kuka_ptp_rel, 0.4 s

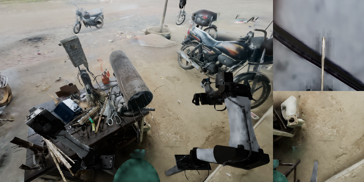R joints -12 77 97 -85 -7 -12, 273 -347 302, 44 3 -90, 3 -100 -2, 95. L joints 59 127 95 -47 -1 -7, 235 711 15, 8 17 -98, 91 -41 0, 19. Camera -124 41 850, 66 1 -75, 0 -100 -2

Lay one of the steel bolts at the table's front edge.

L: PTP_REL {A1 -1.04, A2 -5.86, A3 0.92, A4 -8.64, A5 0.19, A6 -0.26}
L: GRIP(19.1)
